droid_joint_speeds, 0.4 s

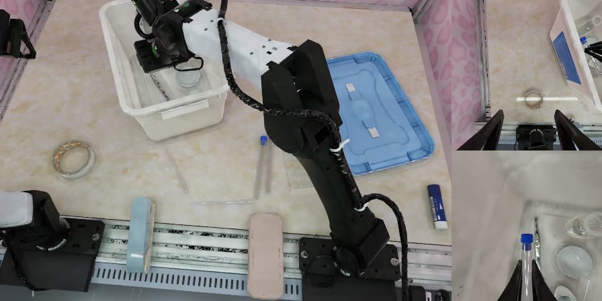R joints 47 136 123 -42 -6 16, 391 150 111, 30 48 -82, 58 -78 -25, 14. L joints 13 77 88 -82 5 11, 266 348 267, 33 -1 -94, 0 -100 1, 70. Camera -100 -60 700, 43 3 -90, 8 -100 0

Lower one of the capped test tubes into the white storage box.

[0.03, 0.13, -0.17, 0.25, 0.00, 0.00, 1.00, 0.00, 0.00, 0.00, 0.00, 0.00, 0.00, 0.26]
